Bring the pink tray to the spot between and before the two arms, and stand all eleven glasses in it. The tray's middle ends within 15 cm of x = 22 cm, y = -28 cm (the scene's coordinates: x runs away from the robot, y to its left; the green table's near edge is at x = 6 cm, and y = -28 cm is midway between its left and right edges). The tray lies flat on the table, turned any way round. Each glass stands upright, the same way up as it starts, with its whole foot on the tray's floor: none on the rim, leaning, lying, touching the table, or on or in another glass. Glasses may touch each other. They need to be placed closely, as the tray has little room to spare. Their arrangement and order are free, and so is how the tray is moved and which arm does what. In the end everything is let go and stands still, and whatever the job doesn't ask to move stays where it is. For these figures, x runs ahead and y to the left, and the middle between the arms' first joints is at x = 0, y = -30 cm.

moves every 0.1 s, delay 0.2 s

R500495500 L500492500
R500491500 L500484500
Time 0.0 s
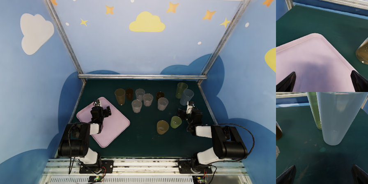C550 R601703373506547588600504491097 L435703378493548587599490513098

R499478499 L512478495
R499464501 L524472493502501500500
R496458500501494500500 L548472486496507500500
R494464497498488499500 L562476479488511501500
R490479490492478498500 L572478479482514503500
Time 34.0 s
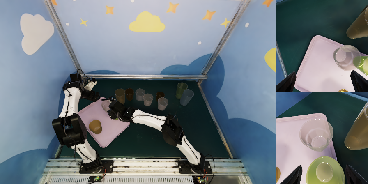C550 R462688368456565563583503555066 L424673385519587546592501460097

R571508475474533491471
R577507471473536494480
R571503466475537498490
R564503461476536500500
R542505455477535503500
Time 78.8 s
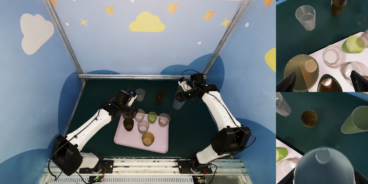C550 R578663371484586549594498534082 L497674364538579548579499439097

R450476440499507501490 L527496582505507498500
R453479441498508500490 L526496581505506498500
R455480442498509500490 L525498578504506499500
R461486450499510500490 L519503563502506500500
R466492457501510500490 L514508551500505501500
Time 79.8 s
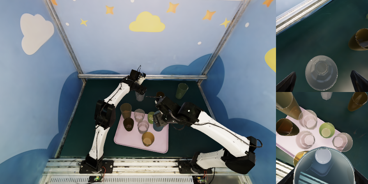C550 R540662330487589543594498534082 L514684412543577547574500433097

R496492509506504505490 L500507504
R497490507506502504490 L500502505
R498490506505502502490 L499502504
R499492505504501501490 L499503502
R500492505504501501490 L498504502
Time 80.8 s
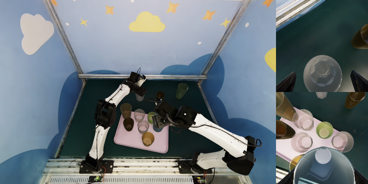C550 R540663332488587548596498529082 L513688413544576547573501432097

R499496501
R499498500
hold
hold
hold
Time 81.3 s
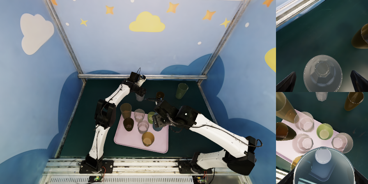C550 R540662332487586549596499529082 L513688413544577547573501432097

R500515500 L500507500
R500531500 L500514501
R501543499499500500490 L500518501500501501500
R501539499 L501513502
R498532501 L501510503
R496525503 L501508503
R498525502 L501508502
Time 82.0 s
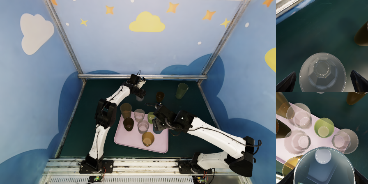C550 R540673332487587548596498529082 L513694412543578546573501431097

R499523501 L501507502
R500521500 L501506502
R500518500 L501505502
R501517499 L501504502
R502516499 L500504501
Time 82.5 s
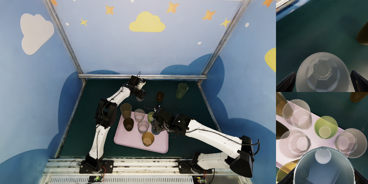C550 R540680333486586549596499529082 L513697413543577547572501431097

R502516499 L500505501
R503517498 L500505501
R503515498 L500504501
R503512498 L500502501
R503509498
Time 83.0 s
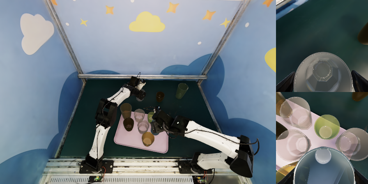C550 R539683333485586550596500529082 L513699413543577547572501431097

R503508498
R504509498
R504509498
R504508498
R502505498
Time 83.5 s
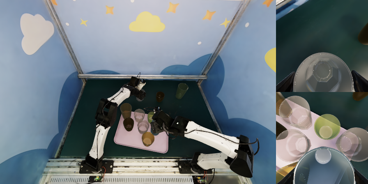C550 R539684333486586550596500528082 L513699413544577547572501431097

R500503498
R500502499
hold
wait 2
R500501499499499500514 L500500500500500500473
R500500500499499500511 L500500500500500500473
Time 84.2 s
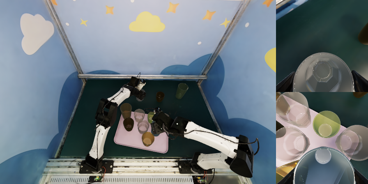C550 R540686332486586549596499529082 L513699413543577547572501431097

R500500500499500500509 L500500500500500500485
L500500500500500500489
L500500500500499500489
L500500500500500500489
R501493499 L500492500
R501486499 L500483499
R502468500 L500460498
R502452501 L499437498
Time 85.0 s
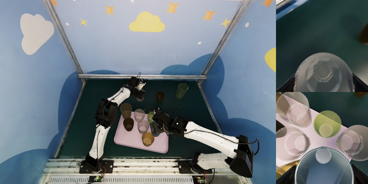C550 R540685332485586548596500529093 L513699413543577547572501431083

R510450509501500499500 L499417488
R518456516 L497412475
R534475531500499495500 L491425446
R541485543500498495500 L489424426
R545498554500496496505 L488426412503499498490
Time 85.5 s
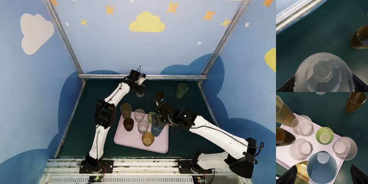C550 R543665339483583553596503526093 L512681410542579545572501431083

R542503560501493497505 L491433407505499497490
R536506565502491499500 L490448408504498497490
R532505569505490501500 L488460412504497497490
R531502572507489502500 L486468413503496497490
R531500574508490503500 L485471413502495498490
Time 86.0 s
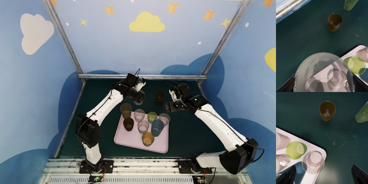C550 R567667362489585551598499521097 L508663373544578544570500429083

R532499576508490503500 L484474412502495498490
R533500576508491503500 L483480412502494498490
R534501574508492502500 L480499419501493498490
R535502573507492502500 L479514428501492499490
R533502569507493502500 L481536451501491499490
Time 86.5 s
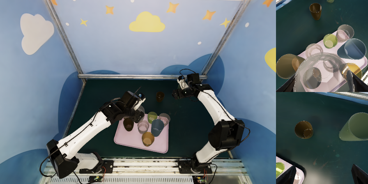C550 R586670391486582556597500524097 L505657335547577543567500426083

R531503565506493502500 L484549468501491499490
R523510548504494502500 L490552489503490497490
R515516536502494502500 L497545503505491495490
R505521518499495502500 L505524510507493492490
R498521510499496502500 L509508511507495490490
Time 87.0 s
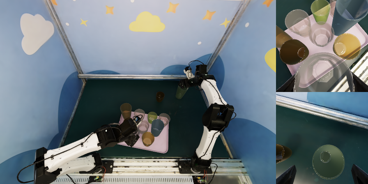C550 R602671415484577562596498527097 L497682318539583541570503428083

R495514505500497502500 L510491510507496490490
R496510504501498502500 L508486509507496491490
R496508503 L505484507506496493490
R496506503 L502486506505497495490
R496504503 L501488504504497496490
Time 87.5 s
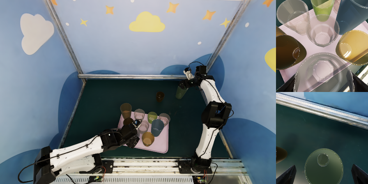C550 R603676417483577561596499528097 L499688319542580544571501430083

R496503503 L500488504504497496490
R497504502 L501489504504497496490
R498504501 L501492503502498497490
R498505501 L501496502
R499504500
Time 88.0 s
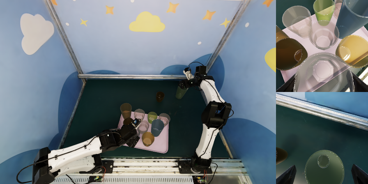C550 R602675418481576562596500529097 L499685320544577547573501432083

R499504500
R500504500
R500504500
R500503500
R500502500
hold
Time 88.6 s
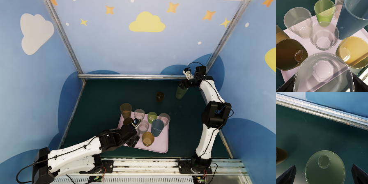C550 R602676418481576562596500530097 L499685320543577547573501432083

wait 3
R502508499 L500509500
R503515498 L500517500
R504518497 L499525500
R504508500 L497525498
R504499503504501499500 L498522498
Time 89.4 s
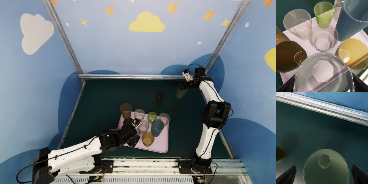C550 R602683416480579559595502530097 L500687321545576548573500432083

R504496504505501499500 L499519499
R504499502504501499500 L499521499
R503497502503501499500 L497522498
R503493503504501499500 L497520498
R503493503504501499500 L497519498
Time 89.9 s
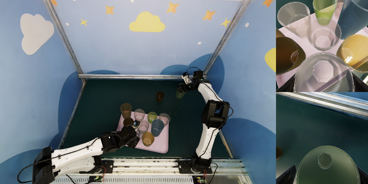C550 R602688416481579559595501530097 L500692321545575548573500432083

R503496501503501500500 L497519498
R503496501 L497518498
R503493501503501500500 L497516497499501503490
R503491502503501499500 L497513497
R503490501 L496512497
